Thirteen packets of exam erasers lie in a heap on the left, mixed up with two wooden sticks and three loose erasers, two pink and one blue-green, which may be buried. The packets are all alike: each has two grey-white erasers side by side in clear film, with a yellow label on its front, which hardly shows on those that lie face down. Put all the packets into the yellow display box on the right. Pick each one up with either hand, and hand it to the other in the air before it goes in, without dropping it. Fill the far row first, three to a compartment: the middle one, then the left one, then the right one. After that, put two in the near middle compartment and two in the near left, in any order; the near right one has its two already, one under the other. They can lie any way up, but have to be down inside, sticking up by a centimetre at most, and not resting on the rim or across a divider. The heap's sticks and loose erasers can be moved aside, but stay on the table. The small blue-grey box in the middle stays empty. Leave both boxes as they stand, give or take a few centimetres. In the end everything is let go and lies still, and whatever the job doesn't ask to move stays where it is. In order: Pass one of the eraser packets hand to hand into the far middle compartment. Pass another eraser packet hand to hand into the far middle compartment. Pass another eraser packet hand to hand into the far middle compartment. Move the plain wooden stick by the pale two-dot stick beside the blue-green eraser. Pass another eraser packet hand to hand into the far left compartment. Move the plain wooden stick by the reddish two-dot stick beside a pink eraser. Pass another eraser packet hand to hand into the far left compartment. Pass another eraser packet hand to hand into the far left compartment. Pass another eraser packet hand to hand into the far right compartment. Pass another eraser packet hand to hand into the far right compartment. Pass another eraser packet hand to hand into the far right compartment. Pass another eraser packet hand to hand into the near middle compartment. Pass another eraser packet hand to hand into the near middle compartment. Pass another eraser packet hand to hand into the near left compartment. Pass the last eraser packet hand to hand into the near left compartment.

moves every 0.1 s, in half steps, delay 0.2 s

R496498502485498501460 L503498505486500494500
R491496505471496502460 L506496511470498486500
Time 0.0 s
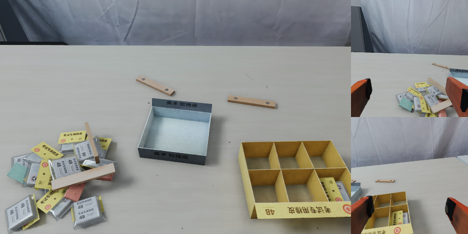C545 R574574301506523597599512491100 L426572306509509599599493492100

R487492509461496503460 L508492516459498483500
R486490512459494504474 L510490519456496481500
R483494518457492505488 L510494524456494481500
R481496519456492503500 L512498527456492481500
R478498523456490503500 L512502532454490481500
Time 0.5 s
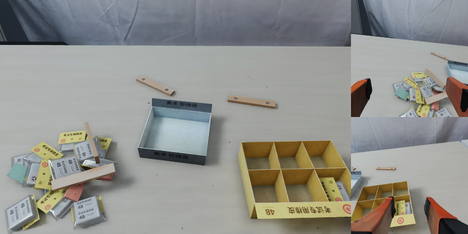C545 R573574303503544590599512490042 L428572308509531595599484495100

R477500526457490505500 L512504532454488481500
R477504528458488506500 L516508534454488486500
R474506532458486506500 L517512536455488488500
R475508534458486506500 L516516539454488490500
R474510536458488506500 L519520540454488490500
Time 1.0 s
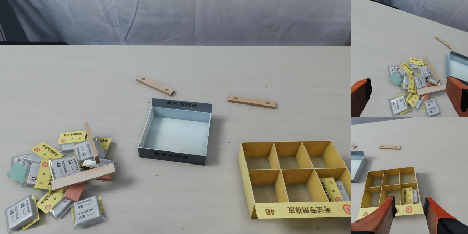C545 R568575307496570571599513493041 L430573314508559580595472511100

R474514536458488506500 L522524541454486490500
R471518538459486508500 L523530540454484490500
R469524539460484510500 L525536539453482493500
R467526540460484510500 L525540539454482495500
R466532538461484512500 L526546536453480498500
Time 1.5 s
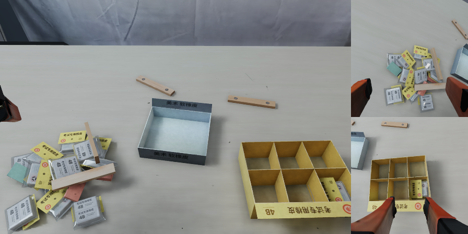C545 R563578315487587547599517496041 L433577322505582557592474529100

R466534538461484512500 L525548534456480498500
R467536536462484513500 L525550530457482500500
R470534529466484513500 L522548525462484502500
R474528523472486511500 L519542519469486501500
R477524517478488509500 L518534513476488501500
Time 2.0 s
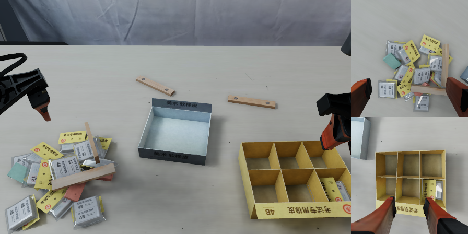C545 R557586323476595518597524500041 L437587329499596529586486549100

R482520514483492507500 L515528508480490501500
R484516508486492508500 L514524506483492502500
R486514508488494507500 L512520505485494501500
R488512507489494506500 L511518503487496500500
R489512508491494505500 L511516503488496502500
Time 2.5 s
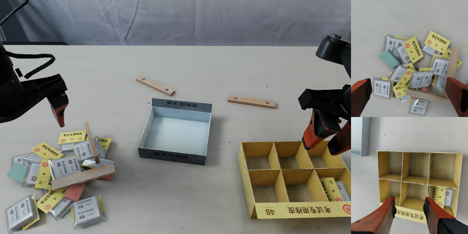C545 R554591327470595504596530501041 L440594332496599514582496557100

R488510507491494505500 L510516502488496502500
R489508506491494505500 L512514501489496501500
R492504502493496504500 L509508500493498499500
R494502501496496502500 L508504498
R496500500 L507502496
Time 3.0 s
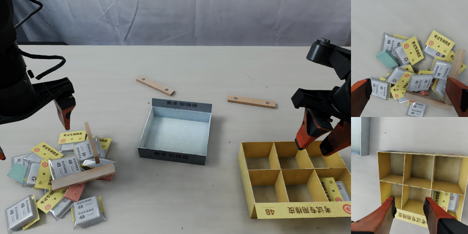C545 R552594329468595498595532502041 L440597333494600507580500559100

R496500500 L507500496
R496500500 L505500497
R496500500 L505500497
L505502497
L504502498
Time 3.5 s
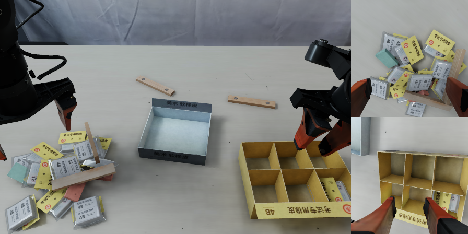C545 R552594329468595497595532502041 L441597333495600507580500560100

hold
hold
hold
L523504479497508499466
L543508457496514497466
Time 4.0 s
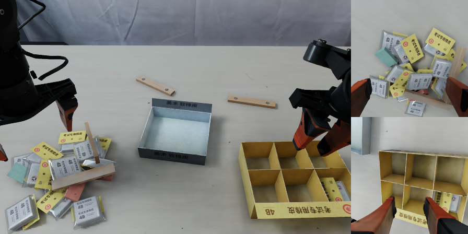C545 R552594329468595497595533503041 L441597333495600506580501560100

L546510451494516497480
L547516448495516496500
L549520447497518495500
L551526443497518495500
L554534449497520495500
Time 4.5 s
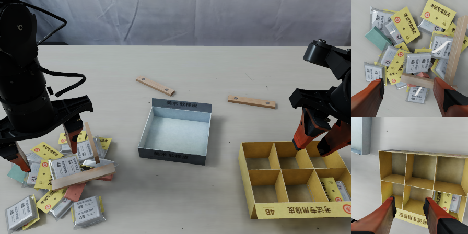C545 R552594329468595497595533503041 L449600325496600501586503552066

L550540453497520495500
L544540459499520494500
L531546470498516496500
L519546481499512498500
L511544487499510498500
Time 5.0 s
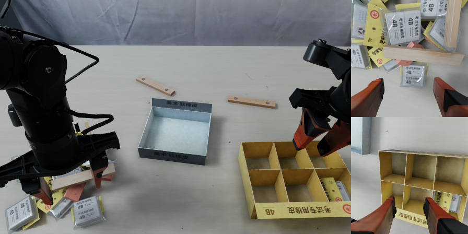C545 R552594329468595497595533503041 L459607314499600498592502540066

L507536492499508498500
L504530495
L501526497
L499524498
L499524498
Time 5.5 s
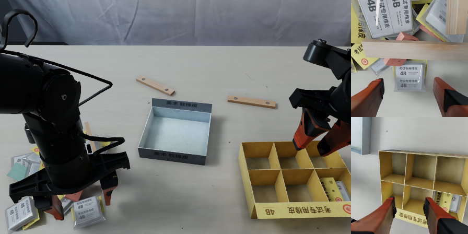C545 R552594329468595497595533503041 L462614312500600496594502535066

L499524498
L499524498
L499518498
L499512498
L499508498
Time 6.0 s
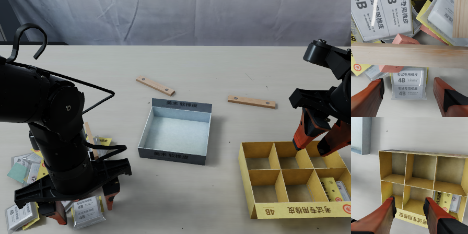C545 R552594329468595496595533503041 L462618312500600496594502535066

L496506497
L496506497
L496506497
L499504498
hold
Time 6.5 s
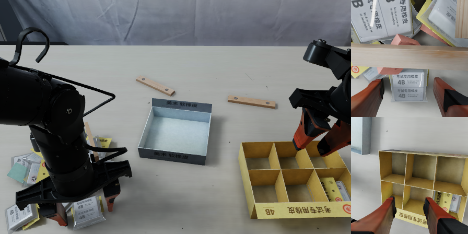C545 R551594329468595496595533503041 L462619312500600497594501535066

hold
L500500500500500500460
L500500500500500500460
L500500500500500500460
L496504497500500500460
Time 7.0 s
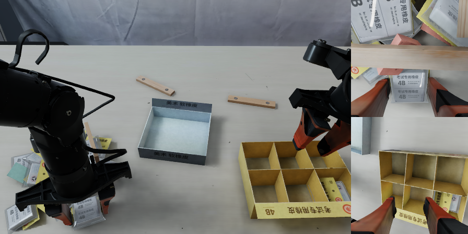C545 R551594329468595496595533503041 L462619312500600497594501534051

L496502497500500500465
L497502499501500502466
L497502499501500502467
L497502499
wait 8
R477498499502500508500 L501472502499494498490
R453498498506498515500 L503442505497488495490
R458500497507498512500 L504440507499486494490
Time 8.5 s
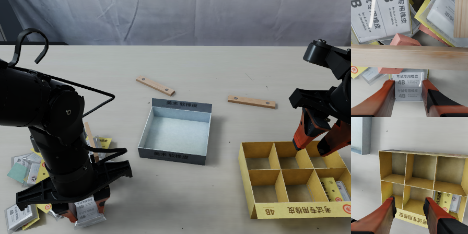C545 R551594329467594497594533503041 L462619312500600497594501534034

R448500496509498518500 L510436515499476489490
R438496499513500520500 L513438520499464485490
R423494500516500526500 L519438526496456480490
R417492501517502527500 L522438529495454478490
R414490500517504527500 L525442530494454476490
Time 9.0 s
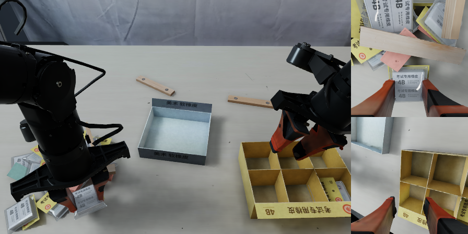C545 R540594327455590498589545505041 L464610313506600495588497547034

R412488501514504526500 L528446531494456476490
R414486500513506525500 L530448531494456476490
R414484500513508525500 L531452533494456476490
R416482499512510523500 L533456532493456474490
R417478501510510524500 L535460531490456473490
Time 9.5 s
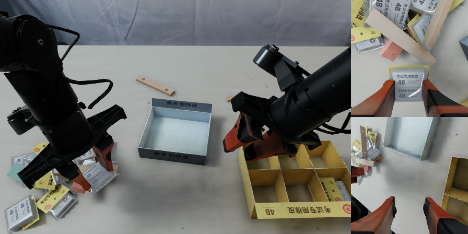C545 R521593327439579505579560509041 L470602319522597494569489572034

R420472502508512523500 L538462529489458472490
R426470501507514521500 L537466528490460473490
R451478501506512515500 L527472522494472480490
R462476502504510512500 L524474519495476482490
R470474503503510510500 L523476517496478484490
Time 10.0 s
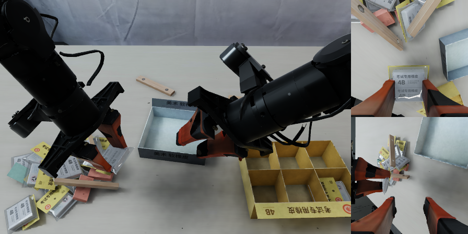C545 R503589326428568513569572507041 L477596323539592495544486589034

R471472502503510510500 L521476518496478484490
R474470502503510510500 L518478517497480486490
R482476505504508507500 L513480516499484489490
R492482506502506504500 L513482511499486489490
R499488507503506501500 L515480508499486489490
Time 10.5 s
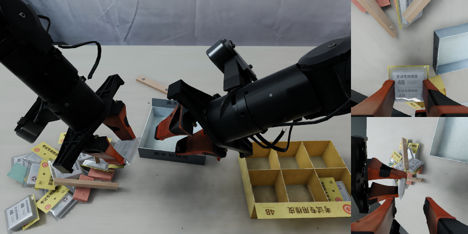C545 R496585326424563517564576504041 L481594325548588497531486594034

R502488508 L517480507498484488490
R503490505 L516478505498484488490
R503490505 L516476505498484488490
R502492504 L514476506498486488490
R501496502 L510476506500490491490
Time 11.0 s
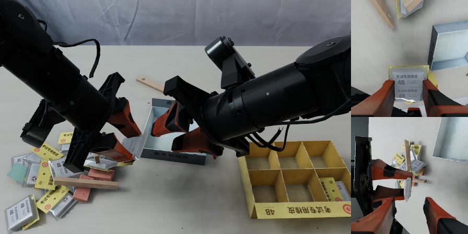C545 R495584326424562519564577503041 L484593326553585499522487597034

L506478503502494495490
L502480504503496496490
L502482504
L500482504
L500482504
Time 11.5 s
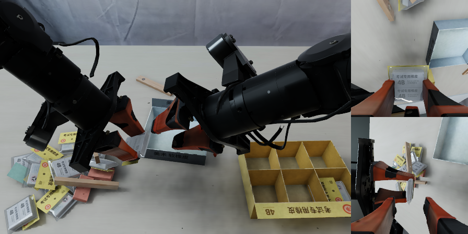C545 R495583327424562520564577503041 L486592326556583500518489598035

L502484504
L502490504
L500494504
L499496503
L499498503
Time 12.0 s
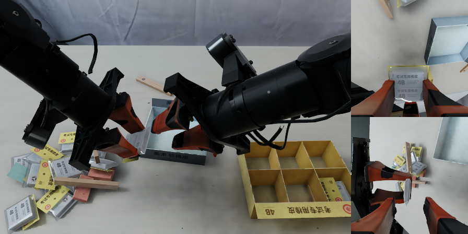C545 R495583327424562520564577503041 L486590326556583501517487598035

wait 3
L520484496503502496490
L540468490502502492490
L552460486501502493490
L556460482
L538476487
L518490491
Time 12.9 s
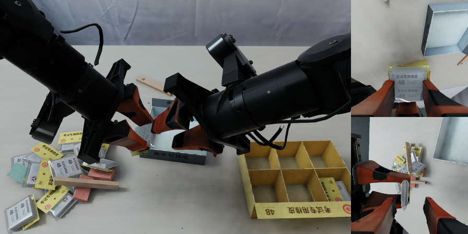C545 R495583327424562520564577503041 L491585326559580503515485598035

L505500493
L501504493
L502504492
L502504492
L501502493
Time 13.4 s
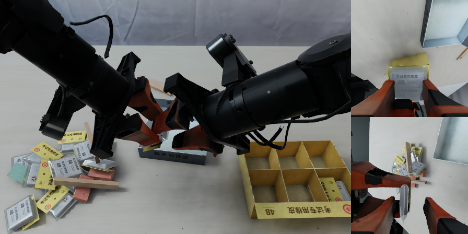C545 R495583327424562520564577503041 L495583326560580503514485598035

L500502496
hold
hold
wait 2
R500500500500500500460
R500500500500500500460
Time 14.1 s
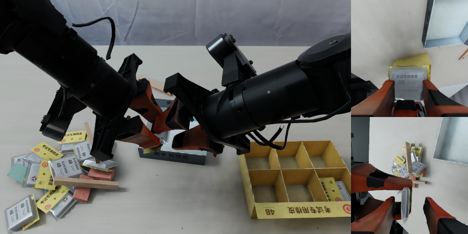C545 R495583327424562520564577503041 L495583325559580502516485598035

R500500500500500500475
R505508502499500498492
R505508502501500497494
R505508502502498499495
R504508503
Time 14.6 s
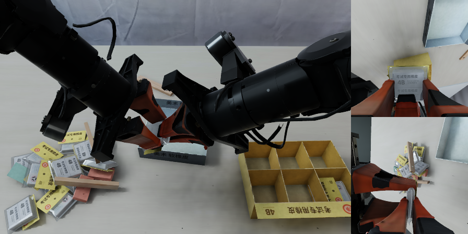C545 R495582326423561520563578503005 L495583325559580502516486598035

R505508502
R505508502
R504506500
R503506501
R503506501
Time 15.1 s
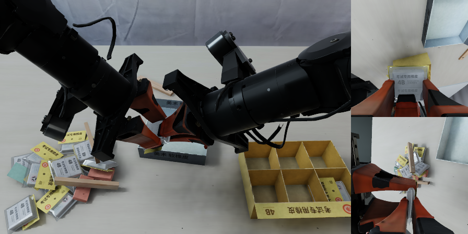C545 R495582327423561520562578503005 L495583325559580503516485598035

R503506501
R503504501
R502504499
R502504499
R502504499
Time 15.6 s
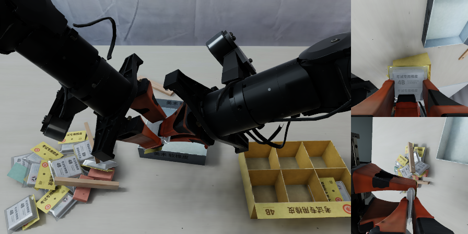C545 R495582327423560520562578504005 L495583325559580503516485598035

hold
L499500498500502500540
L497502499500502500540
R518492495 L469504501497496504540
R527468495496504505496 L438506510498488508520
R524460494495504507496 L437508513499488507505
R539460493496500505496 L431514507498484513500
R554462494496496502496 L426518505495478516500
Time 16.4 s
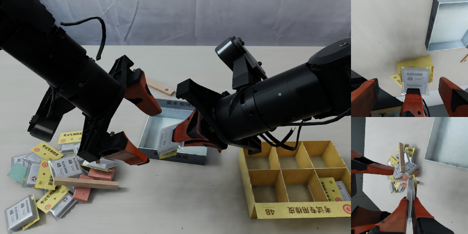C545 R501585327426564520566575506005 L490583324558581501516488598081

R560466493496496500496 L427518503493476517500
R563474496496494497496 L421520501492474520500
R566480501495494496496 L416522499492474520500
R561480504495494496496 L420522499494474519500
R562484510497494495496 L419524498494472519500
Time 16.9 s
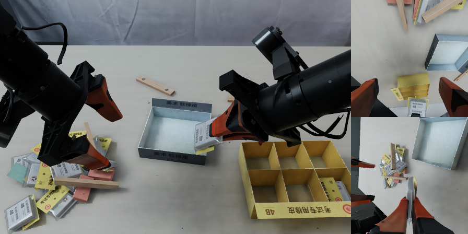C545 R515583328429568518570572506005 L475585323549587503505494600081

R566490513496494493496 L419526498494472519500
R561496513495494491496 L422526498493474517500
R562502515493494490495 L426526496494474519500
R563506516490496490495 L427528496494472519500
R559506516491496491495 L432526495496472518500
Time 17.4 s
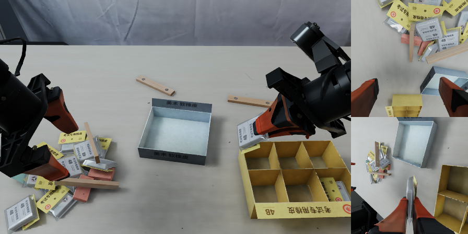C545 R531585330434574513575565508006 L459589321537593504490499599081

R554510517490498490495 L441524500496472518500
R547512516489498488495 L450522504498474517500
R539510513489500488494 L458520506501476515500
R531506511489502492494 L464518508502480512500
R514496509492504498494 L476512510505486509500
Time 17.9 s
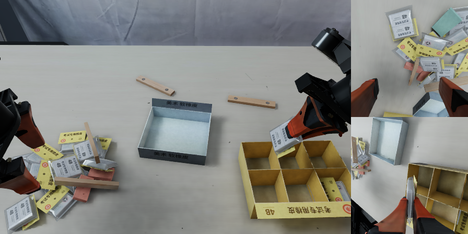C545 R545591333442582506582557508006 L448594318524597502475504597081

R506496508492504498494 L482512512505486509500
R504498507491504496494 L486512512503486510500
R502500508491504496494 L486512512503484510500
R501500506491506496494 L488510511502486508500
R498498505492506498494 L492512511504488507500
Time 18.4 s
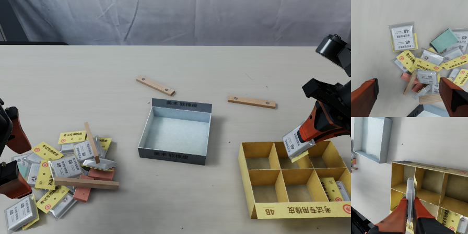C545 R551595334448585501585552506006 L444596318518598503466504594081

R497496506492506498494 L494512510504490507500
R496496509492504498494 L494512510504490507500
R493494508495504498494 L494512510503490505500
R489490506496504500494 L497510511505494504500
R486486503496504502494 L499510512504496503500
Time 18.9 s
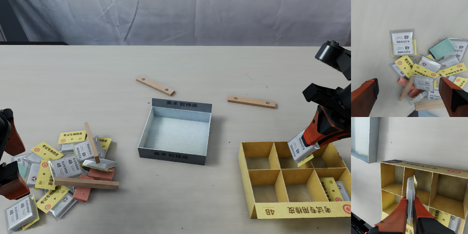C545 R554598334452588498588548504007 L442596318513599503459503591081

R484484504497506504494 L501508511
R482482505497506504494 L501508511
R482482505497506504494 L501508511
R482482505497504504494 L500508509
R487486505 L500508504
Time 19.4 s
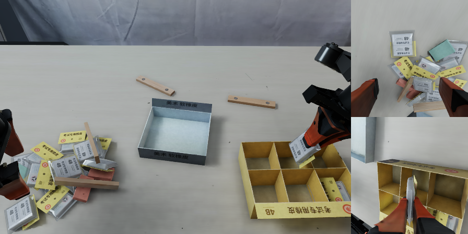C545 R554598334453588497588547503007 L442597319512599504458502591081

R490490503 L501504502
R494492501
R496496502
R498496501
hold
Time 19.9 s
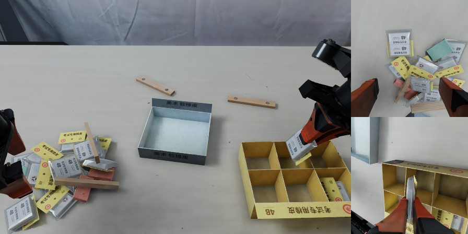C545 R552597335452588496588548501007 L442598319512599505457501590081

hold
hold
R500512500 L483516480503500494485
R500526500 L468530461504500486484
R500526500 L471526466507500487492
R500538500 L480534475510498488500
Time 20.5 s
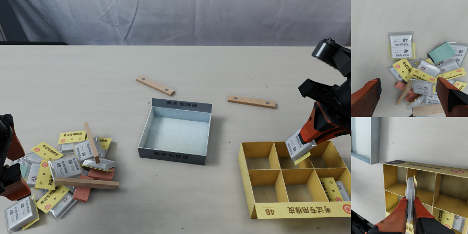C545 R552597335451587496587549501007 L440600317513599504457502590070

R500546500 L484542483511496492500
R500546500 L486542487511494492500
R499544498 L494538497511496494500
R497538499 L500534504507496496500
R497536499 L502532508505496497500
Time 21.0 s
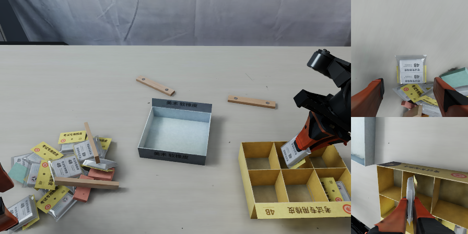C545 R551602335451587497587549501007 L436609311519598508456502590066

R499530498 L501524506
R499526498 L503520505
R499524498 L503518505
R499524498 L505518504
R499524498 L507516505
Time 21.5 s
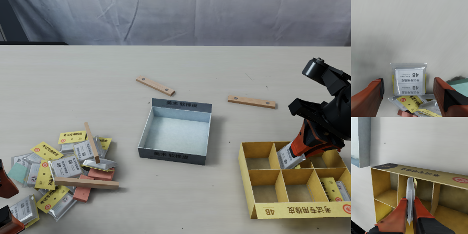C545 R551606335451587497587549502007 L436614312520597510454500589066

R498524496 L507516505
R500524496 L506516503
R501520497 L505510502
R503518496 L503506501
R503516496
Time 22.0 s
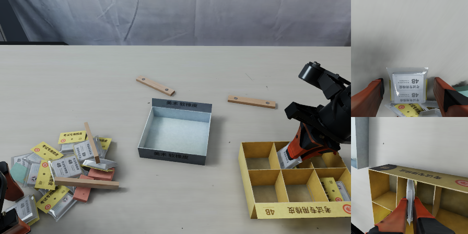C545 R550608335451587497587549502007 L437618312520597511454500589066

R503514496
R503514496
R503514496
R503512496
R502508499
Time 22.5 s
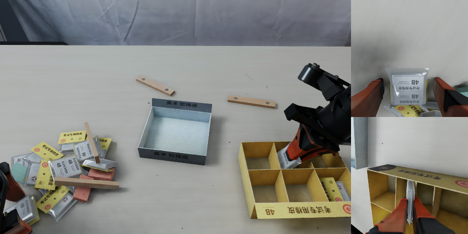C545 R550609335451587497587549502007 L437618313520597511454500589066

hold
hold
hold
hold
R500498500500502500514 L500500500500500500460
R502498499500502500512 L500500500500500500460
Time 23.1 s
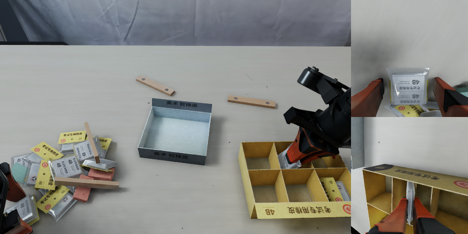C545 R550610335452588497588548501007 L437618312521597511454500589066

R509486500500500500508 L500500500500500500460
R515474499 L500500500500500500460
R521462500 L500500500500500500460
R521454500 L499500498500500500461
R521456500 L501502497498500501465
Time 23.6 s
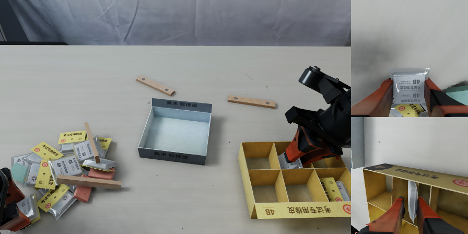C545 R551609335451587497587549501018 L437618313521597511454499589037

R518462500 L501502497498500501466
R517468498 L501502497500500500466
R514472497
R514474497
R515474499
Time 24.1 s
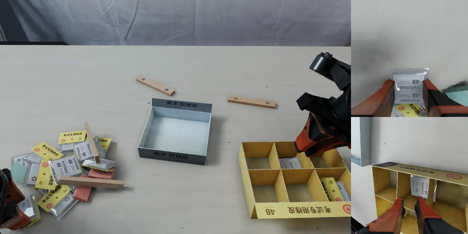C545 R553603335451587497587549501018 L437618313521597511454499589035

R515474499
R513478500
R509484500
R508486498
R508488498
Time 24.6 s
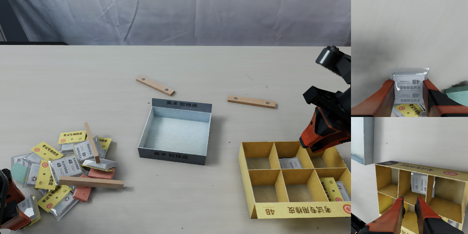C545 R555600335451587497587549501018 L437618313521597511454499589035

R508488498
R506488499
R506492499
R504496498
hold
